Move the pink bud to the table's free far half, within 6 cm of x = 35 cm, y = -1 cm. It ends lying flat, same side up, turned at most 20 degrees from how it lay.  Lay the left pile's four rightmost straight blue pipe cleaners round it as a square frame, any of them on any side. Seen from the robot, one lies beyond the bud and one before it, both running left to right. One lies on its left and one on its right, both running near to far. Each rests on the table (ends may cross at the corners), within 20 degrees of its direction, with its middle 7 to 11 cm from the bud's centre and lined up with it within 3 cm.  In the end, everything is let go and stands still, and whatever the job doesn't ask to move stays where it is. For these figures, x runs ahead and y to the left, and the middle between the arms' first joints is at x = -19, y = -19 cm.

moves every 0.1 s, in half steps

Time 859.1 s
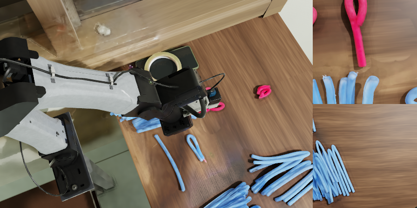C570 R556616201546588516535499406092 L517688309540591512527500404004

L500484500501500494497
L500484500501500494497
L500484500501500494497
L500488500501500494497
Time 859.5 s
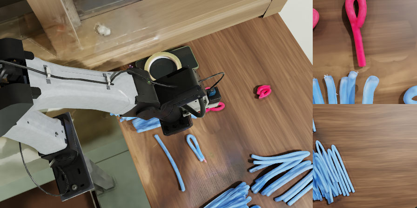C570 R556616201546588516535499406092 L517686309541590512527500404004

L497494501
hold
hold
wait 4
L525486517
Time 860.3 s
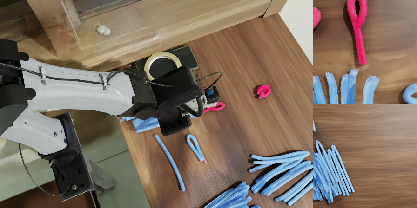C570 R556616201546588516535499406092 L516686309542590512527500404004

L545472534500498500497
L555468537
L568468545503498499497
L572478547
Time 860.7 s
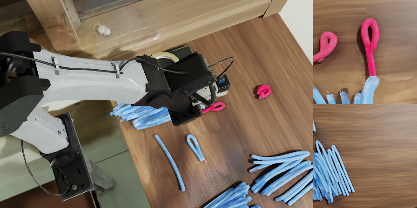C570 R556616201546588516535499406092 L523682315541590513530500405004

L578482556501500503497
L563486542
L563490542500500500497
L568492545
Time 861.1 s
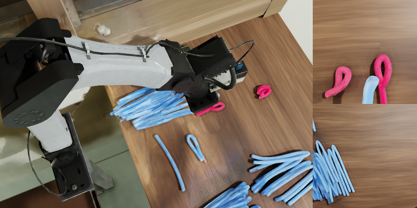C570 R556616201546588516535499406092 L533681323540591513532500405004

L578494556501500503497
L562496544
L565496543502500501497
L569498548
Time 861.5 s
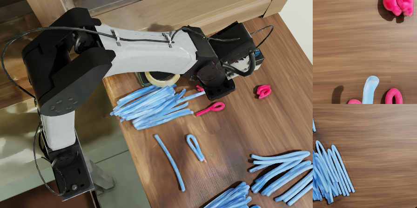C570 R556616201546588516535499406092 L542681330539591514534500406004

L580498557501500503497
L561500546
L562500544500500500497
L567500547499500502497
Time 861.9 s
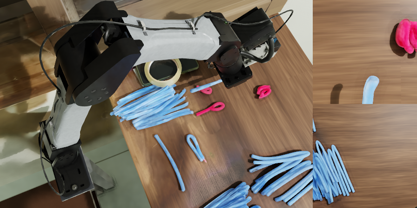C570 R556616201546588516535499406092 L552680337538592514535500406004

L578502556501498503497
L562504544
L562508544
L565512550501498503497
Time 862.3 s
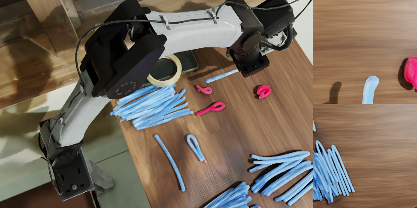C570 R556616201546588516535499406092 L562680344536592514537499407004

L573516557
L552518542
L543526533
L539526528502500501497
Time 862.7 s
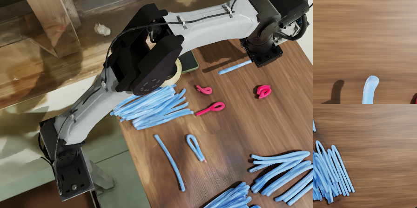C570 R556616201546588516535499406092 L570682351536592514538499407004

L538532527
L524532519
L512534512500500504497
L508532507
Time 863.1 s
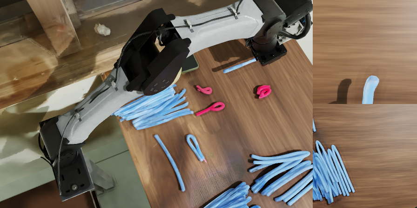C570 R556616201546588516535499406092 L573685353536592514538499408004

L506532506499500506497
L506532506
L506534506
L504534505
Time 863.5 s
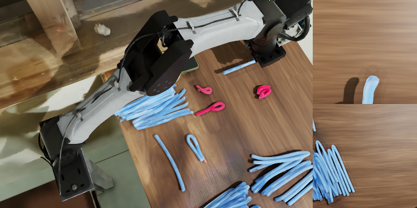C570 R556616201546588516535499406092 L573687353534593513538499408004

L504532505500500504497
L504534505
L504532505
L504524505
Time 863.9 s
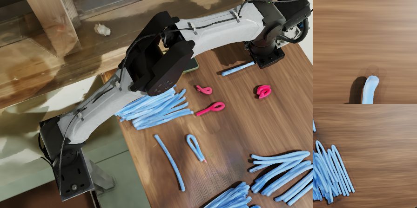C570 R556616201546588516535499406092 L573690353533593513538499408004

L506516506
L506514506
L506514506
L502514504
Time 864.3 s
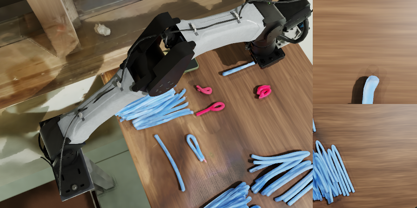C570 R556616201546588516535499406092 L574691354533593513538499408004

L501510503
L501504503
hold
hold
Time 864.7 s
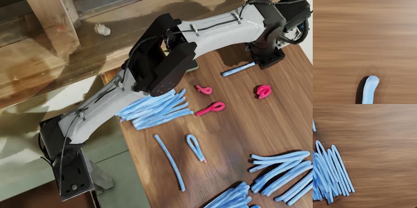C570 R556616201546588516535499406092 L574692354533594513538499408004

hold
hold
hold
L500500500500500500531
L500500500500500500531
